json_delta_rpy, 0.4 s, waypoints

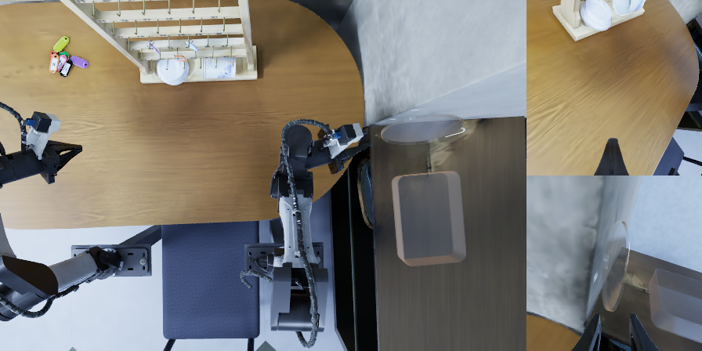R 304 -401 174, 26 -95 -15, -93 -29 22, 27. L 290 252 150, 30 -67 -68, -58 -69 43, 0. Camera 241 -169 1104, -2 -1 -100, -1 -100 1

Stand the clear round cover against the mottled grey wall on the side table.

{"right": {"position": {"x": -4.4, "y": -0.2, "z": -3.1}, "rotation": {"roll": 0.0, "pitch": 0.3, "yaw": -0.4}, "grip": 0.30}, "left": {"position": {"x": 0.4, "y": -0.2, "z": -0.4}, "rotation": {"roll": 0.3, "pitch": 0.1, "yaw": 0.3}}}
